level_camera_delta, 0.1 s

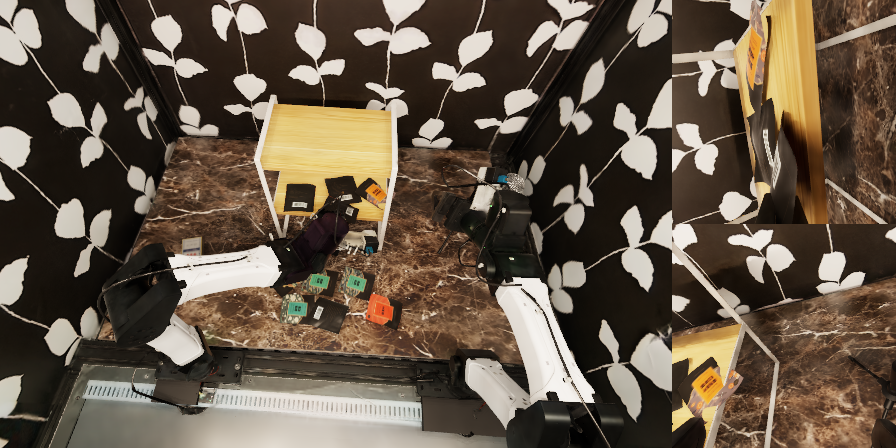R 274 632 450, -17 42 89, 93 37 1, 94. L 14 704 451, 30 43 85, -13 90 -41, 4. Camera 890, 1 85 52, 100 -1 0

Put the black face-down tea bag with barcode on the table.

R500500500500500500500 L495493482509499500496
